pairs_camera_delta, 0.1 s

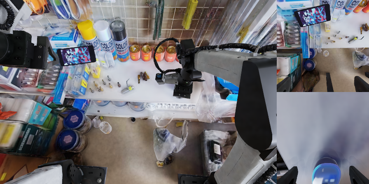R 187 -16 635, 6 35 94, 19 -92 33, 80. L -254 -83 349, 6 1 100, 100 6 -6, 94. Camera 575, -4 -46 -89

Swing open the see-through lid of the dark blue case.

R: position x=-1 y=-21 z=-31 rotation rx=+9.5 ry=-1.2 rz=+11.4 grip=+7 | L: position x=+0 y=+0 z=+0
